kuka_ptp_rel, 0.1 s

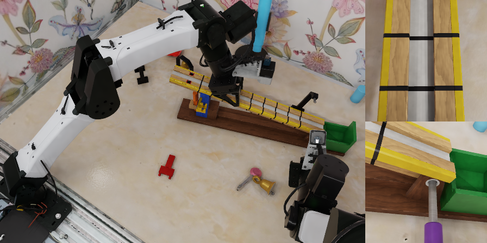R joints 11 105 36 41 3 -16, 441 -231 50, 88 11 -46, 26 -92 27, 13. L joints -27 143 144 -72 20 43, 466 5 117, 13 -43 -89, -96 -29 1, 50. Camera -7 -140 714, 46 30 -83, 54 -84 -1

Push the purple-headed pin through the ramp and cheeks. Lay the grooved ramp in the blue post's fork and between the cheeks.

R: PTP_REL {A1 -0.02, A2 0.03, A3 0.07, A4 -0.04, A5 -0.02, A6 0.00}
R: GRIP(0.0)
L: PTP_REL {A1 -0.05, A2 -0.13, A3 -0.30, A4 0.23, A5 -0.13, A6 -0.06}
L: GRIP(9.1)
